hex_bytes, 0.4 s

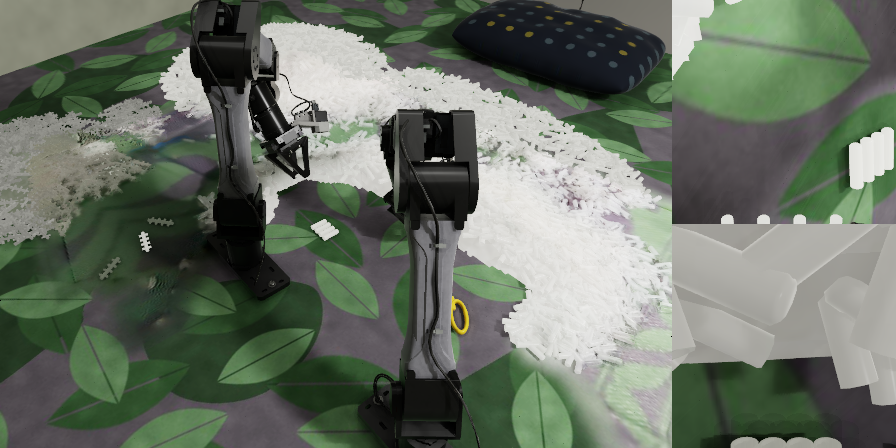R 167 713 757, 29 95 12, 59 -8 -80, 39. L -77 669 886, 47 80 -37, 43 -57 -70, 53. Camera 733, 0 68 73, 100 0 0

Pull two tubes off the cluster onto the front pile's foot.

7D67F987080A7F77F4FFF800800800800800800DCE
